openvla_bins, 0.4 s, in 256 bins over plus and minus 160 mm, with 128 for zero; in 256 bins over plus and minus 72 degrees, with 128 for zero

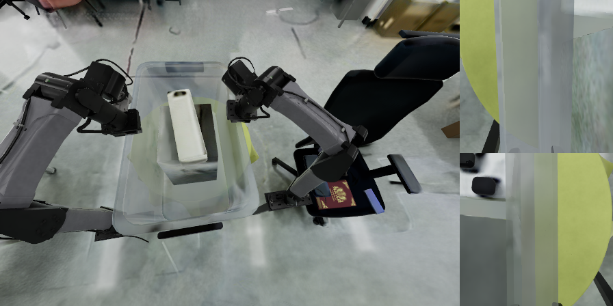R 20 -133 613, -26 8 96, 96 -3 26, 23. L -323 -77 556, -2 17 98, 99 -15 5, 22. Camera 1473, 8 -42 -90

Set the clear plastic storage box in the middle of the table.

115 101 152 127 129 127 0 116 97 146 129 127 127 0
